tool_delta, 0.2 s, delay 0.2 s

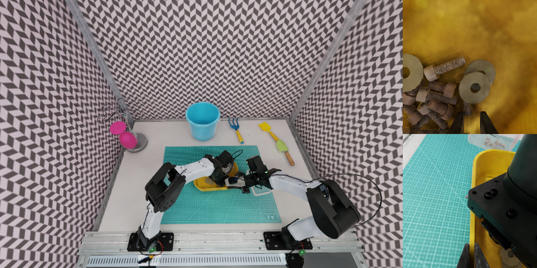R 128 820 313, -79 61 -3, -15 -15 98, 7. L 93 860 361, 25 96 8, 70 -12 -71, 18. Camera 882, -1 78 63, 100 2 0

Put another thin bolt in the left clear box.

R500500500500500500496 L498497506500499500495
